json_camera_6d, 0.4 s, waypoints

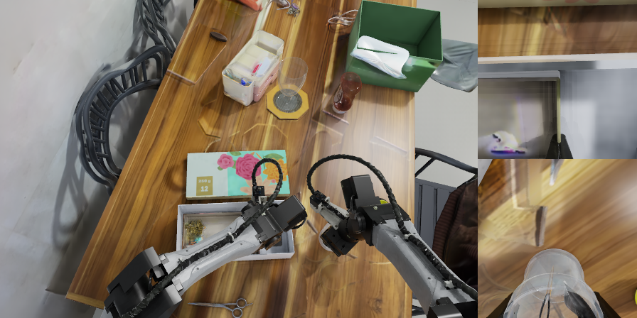R 247 193 846, -8 33 94, 75 -60 28, 66. L 51 196 870, 0 23 97, 100 -3 0, 2. Camera 897, -1 -44 -90
{"right": {"position": [0.247, 0.193, 0.846], "rotation": [-0.657, -0.727, 0.197, 0.749, -0.601, 0.278], "gripper": 0.066}, "left": {"position": [0.051, 0.196, 0.870], "rotation": [-0.030, -0.972, 0.234, 1.000, -0.030, 0.003], "gripper": 0.002}}

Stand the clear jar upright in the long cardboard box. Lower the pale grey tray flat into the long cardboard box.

{"right": {"position": [0.247, 0.195, 0.846], "rotation": [-0.662, -0.723, 0.196, 0.745, -0.606, 0.281], "gripper": 0.060}, "left": {"position": [0.046, 0.197, 0.871], "rotation": [-0.035, -0.974, 0.224, 0.999, -0.029, 0.031], "gripper": 0.026}}
